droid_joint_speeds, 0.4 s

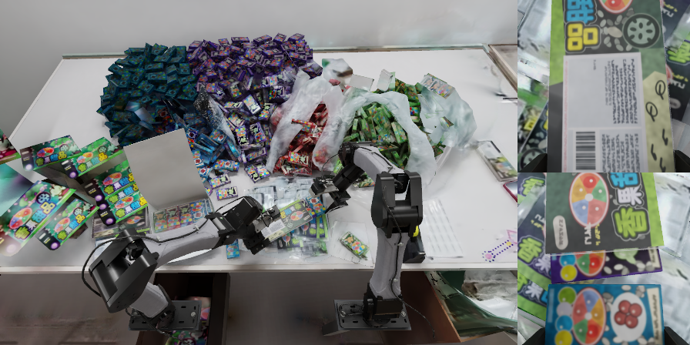R joints 3 126 96 -76 -32 -116, 353 -197 52, -26 53 -81, 91 41 -2, 80. L joints -49 91 51 -17 5 13, 242 17 60, 28 -45 -85, -88 -46 -5, 86. Camera -96 4 917, 56 2 -83, 0 -100 -3

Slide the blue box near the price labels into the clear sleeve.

[0.08, 0.00, 0.01, -0.01, 0.00, -0.01, 0.17, 0.00, 0.00, 0.00, 0.00, 0.00, 0.00, 0.18]
